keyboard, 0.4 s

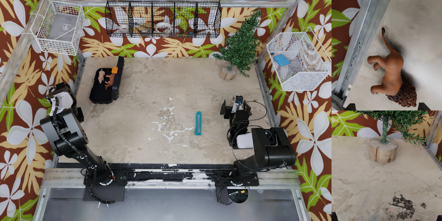R 351 868 525, 18 22 96, 98 -10 -16, 91. L -470 898 418, -31 95 -10, 85 32 41, 53. Camera 980, 0 88 48, 100 0 0

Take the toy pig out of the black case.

-
